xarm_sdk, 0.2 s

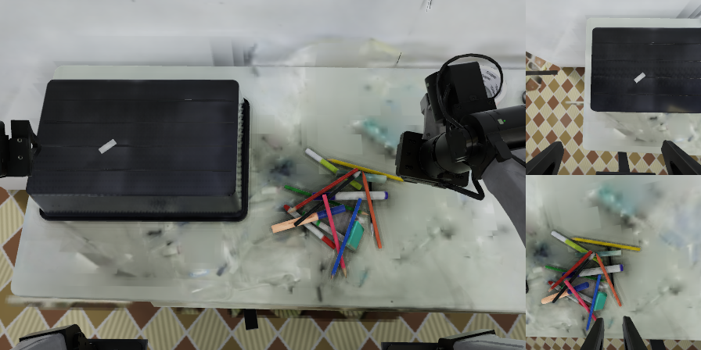R 297 -234 177, 23 10 -97, -13 -98 -13, 19. L 270 354 312, 47 2 -88, 2 -100 -1, 92. Camera 9 -4 877, 37 1 -93, 1 -100 -1
right.set_servo_cartesian([297.5, -234.0, 176.7, -172.2, -12.5, -9.3])
right.set_gripper_position(175)
left.set_servo_cartesian([270.5, 353.7, 311.8, -179.5, -28.1, 0.7])
left.set_gripper_position(850)

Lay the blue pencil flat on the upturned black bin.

right.set_servo_cartesian([294.8, -184.9, 118.4, -171.1, -8.6, -20.5])
right.set_gripper_position(165)
